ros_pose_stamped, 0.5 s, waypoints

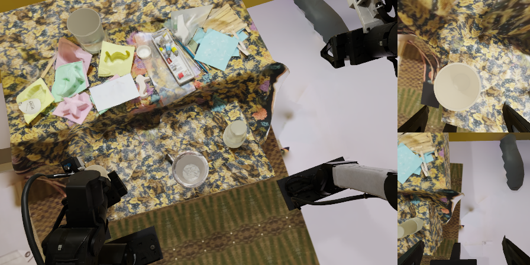R 278 -357 324, 48 0 -88, -2 -100 0, 92. L 200 290 142, 54 10 -83, 19 -98 0, 90. Camera 68 59 848, 24 -9 -97, -33 -94 0
right_pose: {position: {x: 0.2778, y: -0.3573, z: 0.3237}, orientation: {x: -0.969, y: 0.009, z: -0.248, w: 0.000}}
right_gripper: {position: 0.0918}
left_pose: {position: {x: 0.1997, y: 0.2904, z: 0.1425}, orientation: {x: -0.953, y: -0.090, z: -0.288, w: 0.026}}
left_gripper: {position: 0.0896}

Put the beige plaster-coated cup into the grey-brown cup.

right_pose: {position: {x: 0.2778, y: -0.3573, z: 0.3239}, orientation: {x: -0.969, y: 0.009, z: -0.249, w: 0.001}}
left_pose: {position: {x: 0.2002, y: 0.2952, z: 0.1351}, orientation: {x: -0.953, y: -0.084, z: -0.289, w: 0.029}}
